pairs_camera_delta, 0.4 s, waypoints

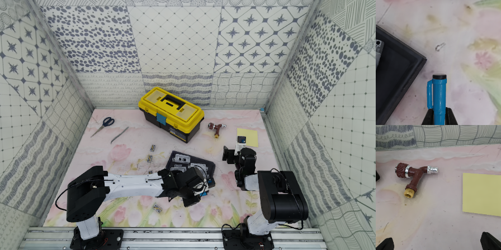R 236 119 936, -5 -46 89, 100 2 7, 87. L 42 310 803, 46 47 75, 25 75 -62, 12. Camera 886, 0 -63 -77

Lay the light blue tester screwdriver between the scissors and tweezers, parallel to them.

R: position x=+0 y=+0 z=+0 | L: position x=-128 y=-107 z=+41 rotation rx=+0.3 ry=-7.3 rz=-9.1 grip=-12
